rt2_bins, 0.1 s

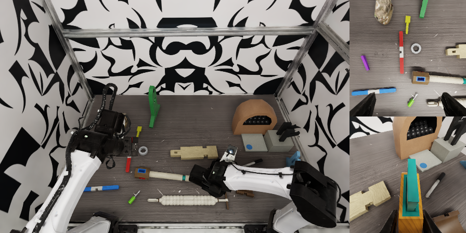R 247 -157 123, 75 -44 -49, -49 -87 4, 31. L 256 257 229, 47 -1 -88, -1 -100 0, 90. Camera -126 59 882, 63 0 -78, 0 -100 0

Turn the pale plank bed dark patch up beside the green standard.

0 127 129 128 128 128 128 167 128 128 128 128 128 128 0
